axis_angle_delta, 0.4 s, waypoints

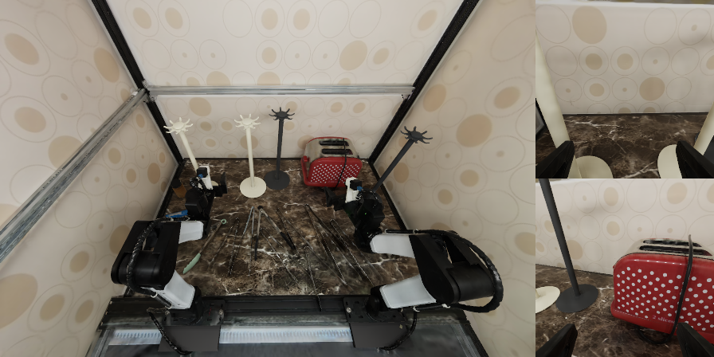R 405 -233 183, 96 27 -6, 26 -96 -2, 90. L 458 285 203, 100 -4 -1, -4 -100 0, 90. Camera -54 65 795, 64 -2 -77, -1 -100 1

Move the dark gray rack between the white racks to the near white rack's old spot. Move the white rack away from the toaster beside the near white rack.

right position: 4.3 14.3 1.2; rotation: 0.00 -0.19 0.98 10.6; gripper: 9.1
left position: 0.6 -8.2 -0.6; rotation: -0.01 0.05 -1.00 9.9; gripper: 9.1
